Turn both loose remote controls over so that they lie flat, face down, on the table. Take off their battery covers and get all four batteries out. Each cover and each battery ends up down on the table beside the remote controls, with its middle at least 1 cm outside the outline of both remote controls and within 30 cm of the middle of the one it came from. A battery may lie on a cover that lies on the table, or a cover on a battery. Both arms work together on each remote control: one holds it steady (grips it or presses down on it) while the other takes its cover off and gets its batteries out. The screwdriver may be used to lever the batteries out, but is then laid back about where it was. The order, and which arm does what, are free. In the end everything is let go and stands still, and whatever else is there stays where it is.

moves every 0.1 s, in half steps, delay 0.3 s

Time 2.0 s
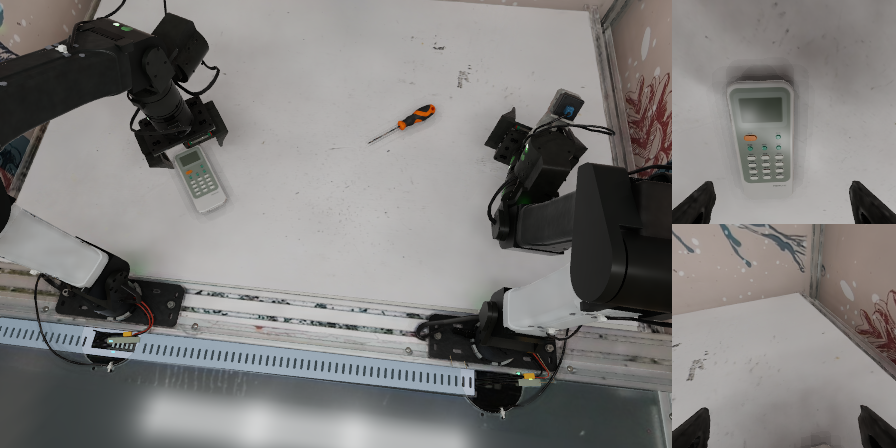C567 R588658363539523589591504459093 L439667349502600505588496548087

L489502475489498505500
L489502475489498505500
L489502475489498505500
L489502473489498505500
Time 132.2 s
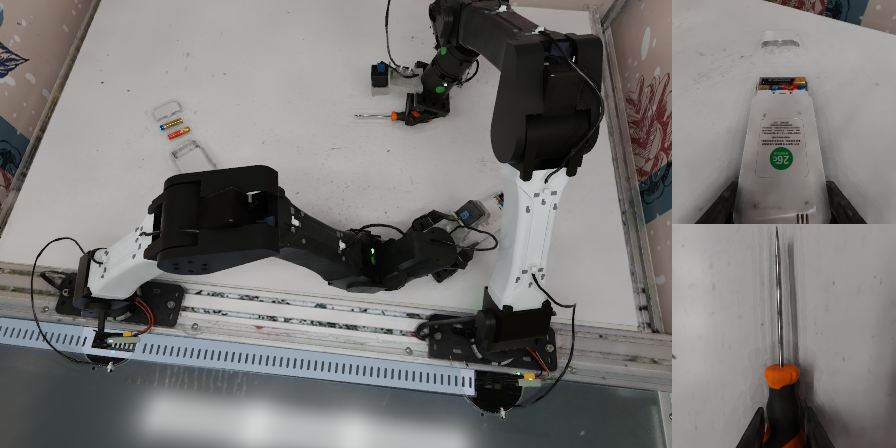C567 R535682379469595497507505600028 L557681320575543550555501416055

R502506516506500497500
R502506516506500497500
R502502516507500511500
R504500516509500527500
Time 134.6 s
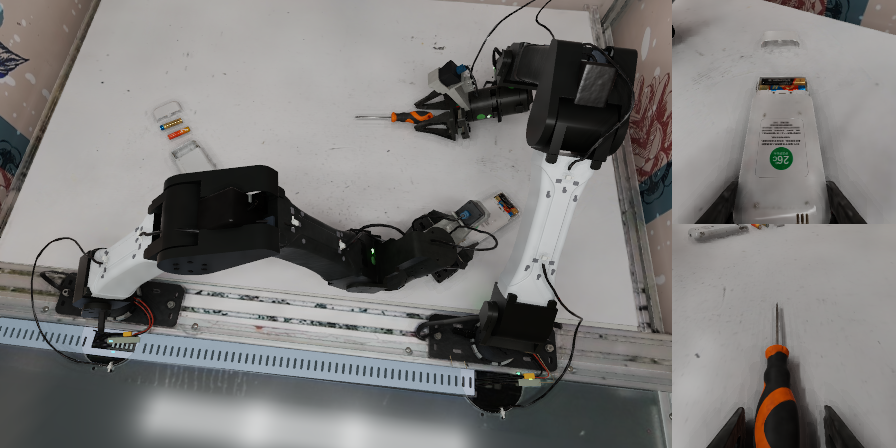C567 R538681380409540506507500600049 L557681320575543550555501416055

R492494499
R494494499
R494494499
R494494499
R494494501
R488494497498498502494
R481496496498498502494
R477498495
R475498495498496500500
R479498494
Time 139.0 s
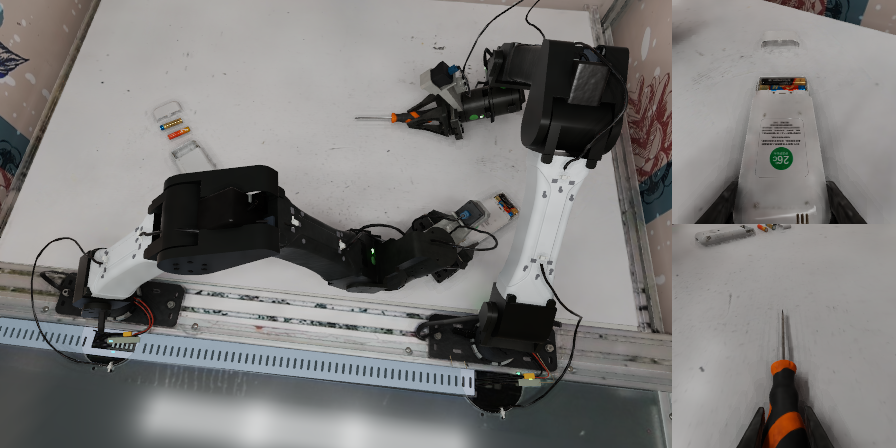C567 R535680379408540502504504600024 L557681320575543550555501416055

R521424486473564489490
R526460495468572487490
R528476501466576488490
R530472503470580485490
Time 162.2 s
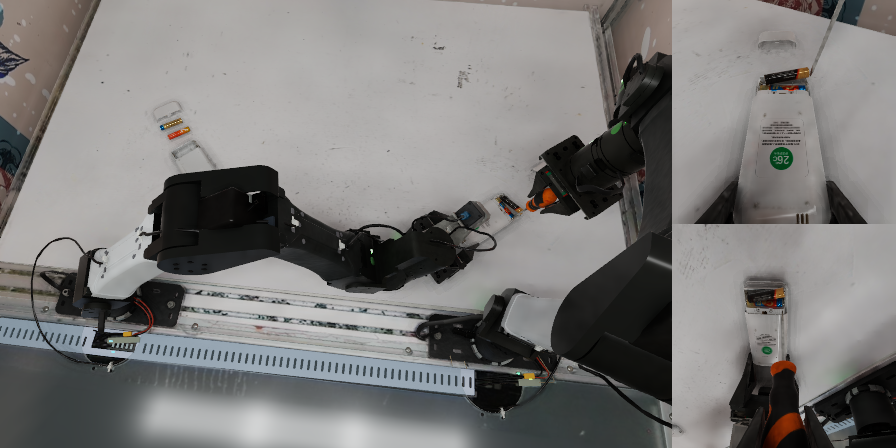C567 R576651319480598503553513416024 L558681320576543549554501416055

R500516502500502504490
R500512504
R502508504
R502502504
R504500502
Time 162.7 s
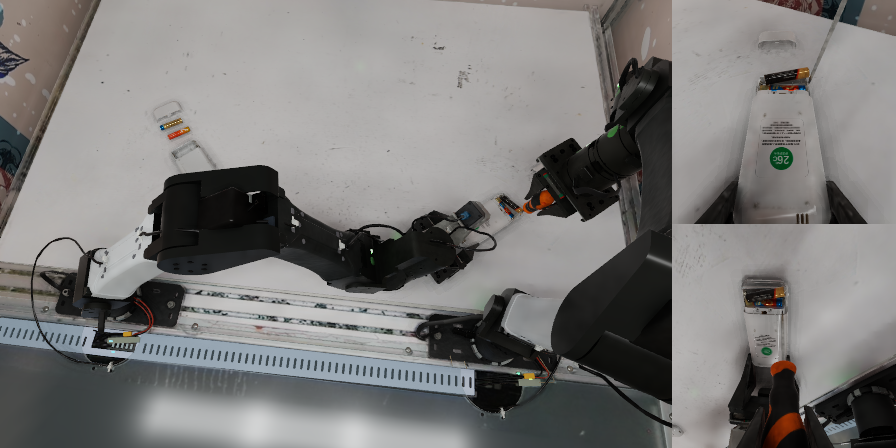C567 R575653319479598503552514416024 L558681320576543549554501416055

hold
hold
R506500499
R508500497
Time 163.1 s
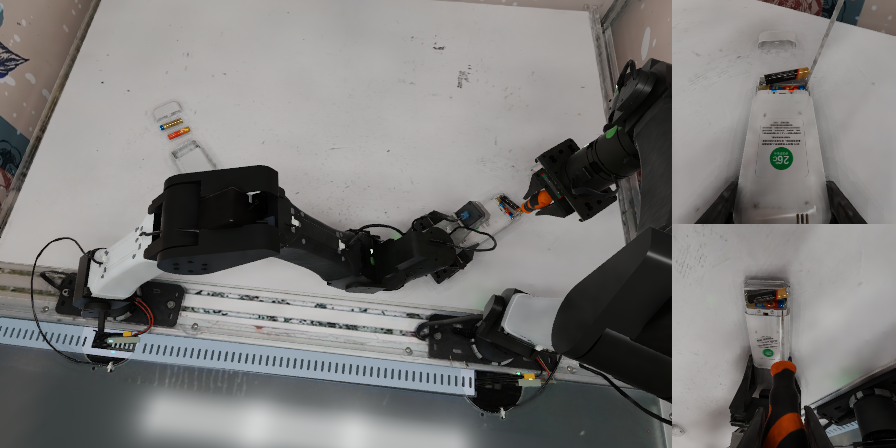C567 R575653320479598503552514416024 L558681320576543549554501416055

R506500497
R506500497
hold
hold
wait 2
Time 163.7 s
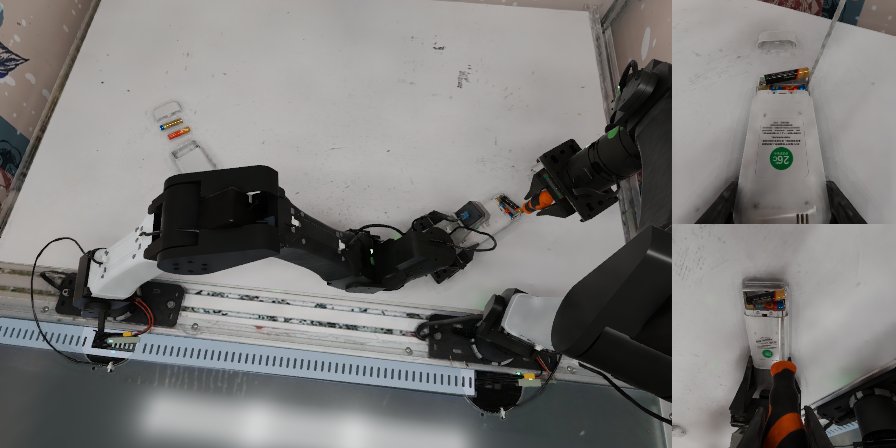C567 R575653320478598503551514415024 L558681320576543549554501416055

hold
hold
hold
hold
R500502502
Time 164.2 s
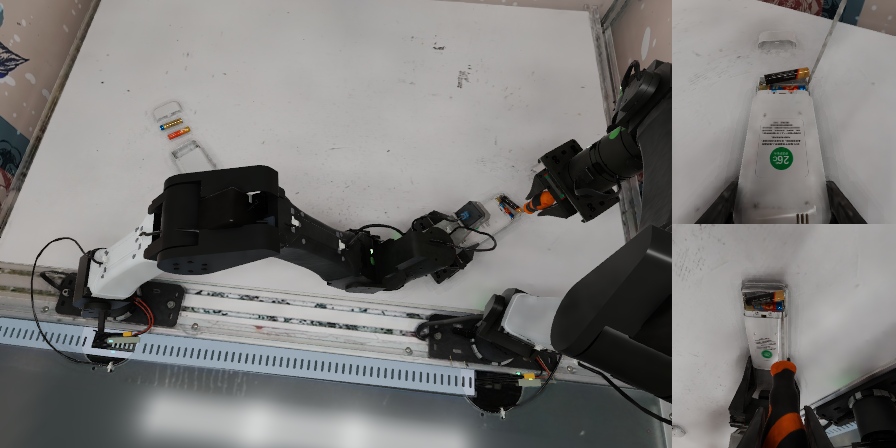C567 R576653320478598504552515416024 L558681320576543549554501416055

R500504502
R500508504
R500510504
R500514504
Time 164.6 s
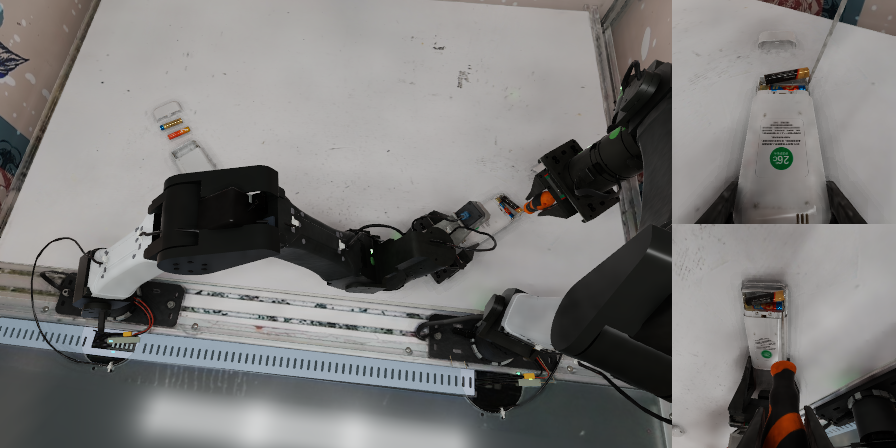C567 R576653320478598503552514416024 L558681320576543549554501416055

R501516506
R501516506
R503516508
R503512506
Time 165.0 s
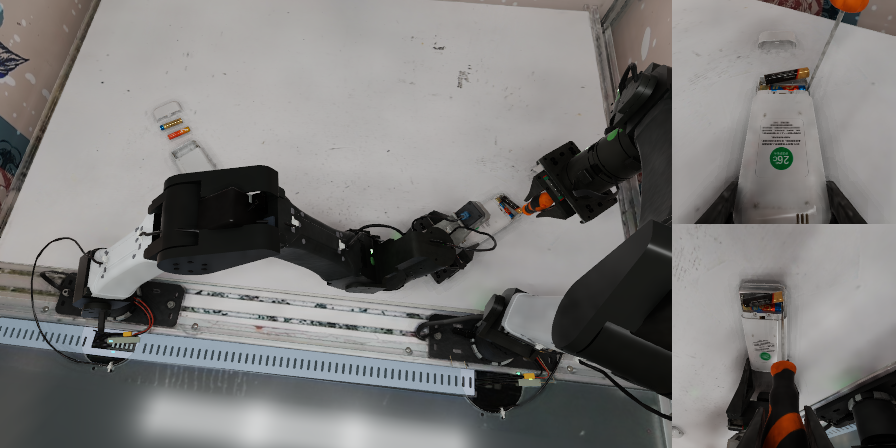C567 R576655320478598503552514416024 L558681320576543549554501416055

R503510506
R500510504
R500510502
R500508502
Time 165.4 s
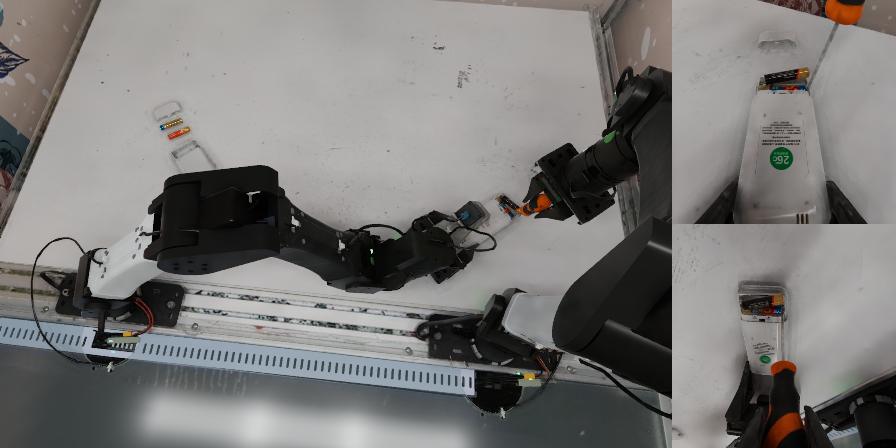C567 R576656320478597503552514416024 L558681320576543549554501416055

R500508502
R500508502
R502508502
R502508502
R502508502
R500508502
R500508502
R500508502
R502508502
R504508498504500504490
R507510495511500507490
R507510493515498510490
R507510493517496510490
R507510493517494510490
R507510493517492510490
R507510493517492508490
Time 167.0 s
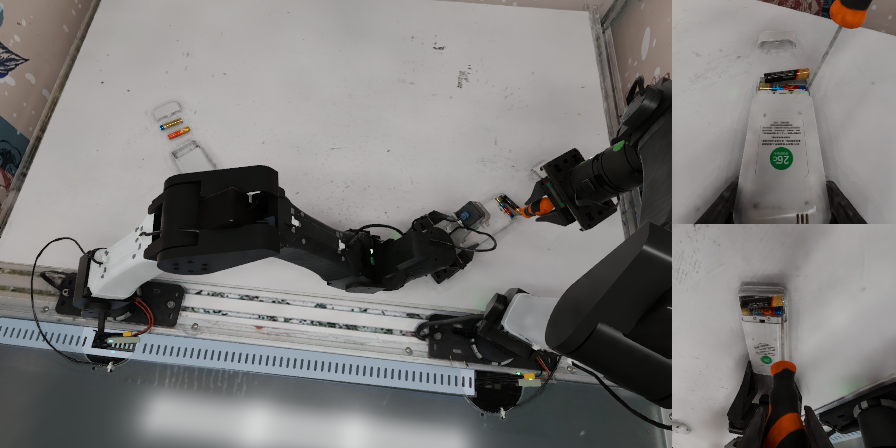C567 R577657319474596508549521415024 L557681320576543549554501416055

R505510493517490508490
R502510498513490505490
R500508502508490501490
R500506502504492498490
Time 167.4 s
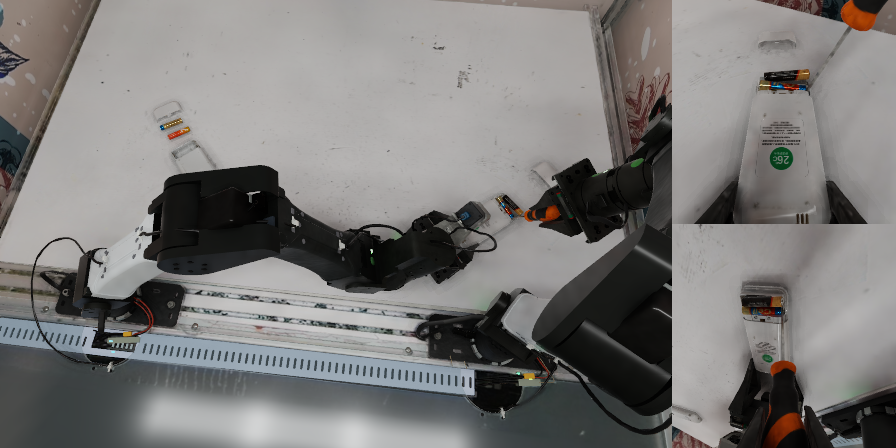C567 R578657317468593516546530417024 L557681320576543549553501415055

R500504502504494498490
R500504502
R500504502
R500504502
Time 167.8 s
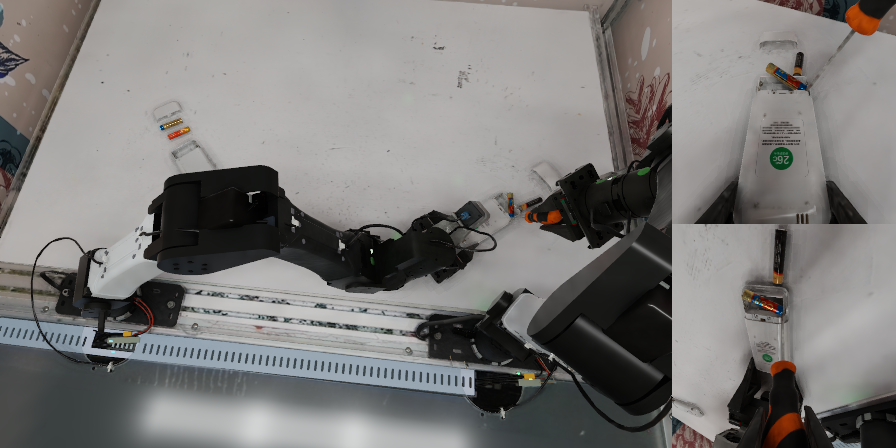C567 R578658317466592519547534419024 L557681320576543549554501416055

R500504502
R500504502
hold
hold
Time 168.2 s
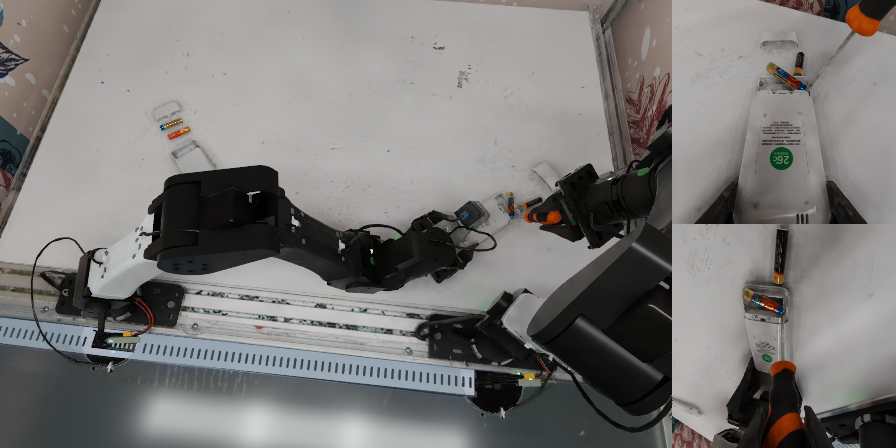C567 R578658317466592519548535419024 L557681320576543549554501416055

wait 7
R502496500
R502492498
R500484496
R499478494498498498490
R497468494495498494490
R495458494491500491490
R492444497489500489490
R489436495489502491490 L496504502
R486432502504492496490 L494510501499498506490
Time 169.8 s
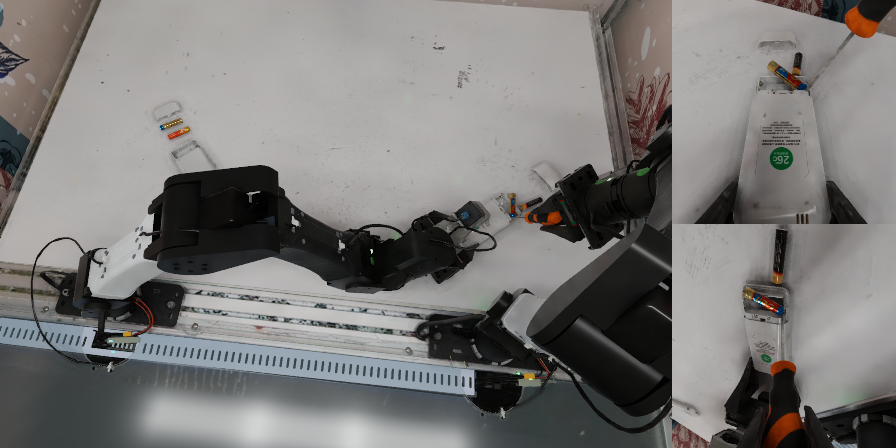C567 R579658316466592519549534420024 L558681320576543549554500416055

R483434510518480500490 L494510501499498506490
R471452529532464502490 L494510501501498506490
R459466547543452505490 L494508503
R453476564551442504490 L494506505
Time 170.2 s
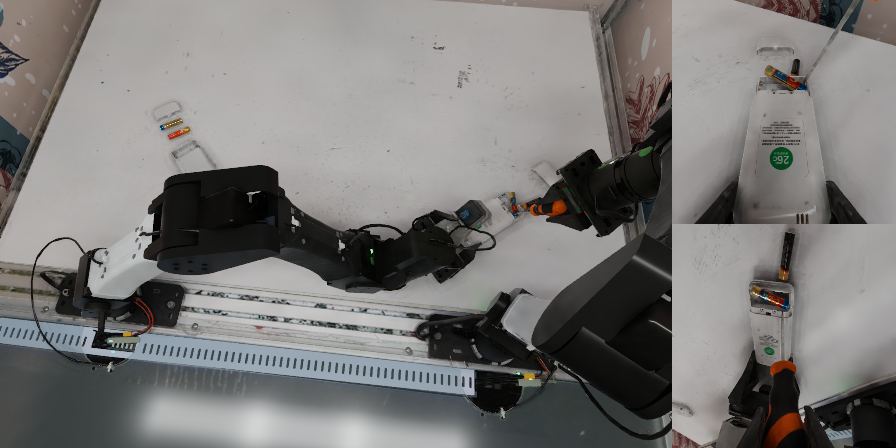C567 R578652317471595514553528420024 L558680320577541548553499415055

R452484576557438506490 L494506505
R451490582559436505490 L494506505
R451492586561436507490 L494506503
R452492588563436507490 L494506505
